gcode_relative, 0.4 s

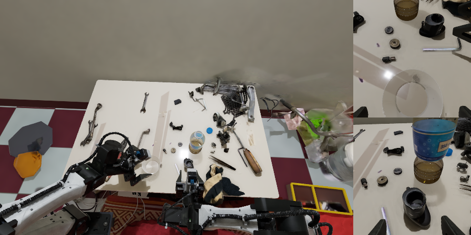R 183 -6 60, 94 0 -33, -1 -100 -2, 60. L 215 171 83, 26 -71 -65, -94 -35 1, 94. Camera 20 47 823, 49 0 -87, 1 -100 1

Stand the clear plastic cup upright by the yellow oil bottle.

T1 G91 G1 X-0.7 Y-2.5 Z-10.0 A0.0 B-0.2 C0.0 S58.6
T2 G91 G1 X-0.5 Y0.0 Z-0.9
